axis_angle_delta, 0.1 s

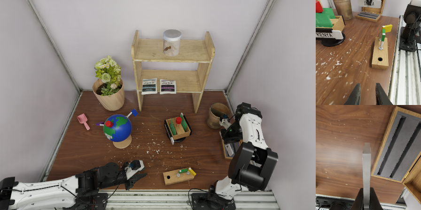R 255 -404 117, 1 5 -100, 15 -99 -4, 6. L 101 26 120, 31 -85 -43, -94 -34 -1, 25. Camera -125 -42 883, 64 0 -77, 0 -100 0

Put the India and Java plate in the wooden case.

right position: 1.1 -3.7 -1.8; rotation: -0.27 -0.21 -0.94 8.9; gripper: 0.0
left position: 0.0 0.0 0.0; gripper: 2.6
